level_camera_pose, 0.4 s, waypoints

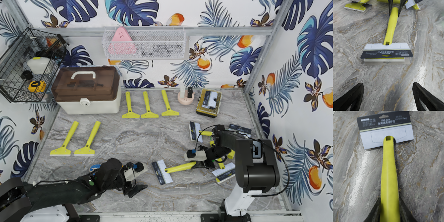R 125 854 366, -67 74 -11, -17 -2 98, 27. L -103 833 295, 75 59 31, 39 -1 -92, 77. Camera 883, 0 78 63, 100 0 0
R531714341433574489483498598027 L474708324575559531539499408077

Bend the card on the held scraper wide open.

R532714341436576489482499598000 L477711325575559531539499408078
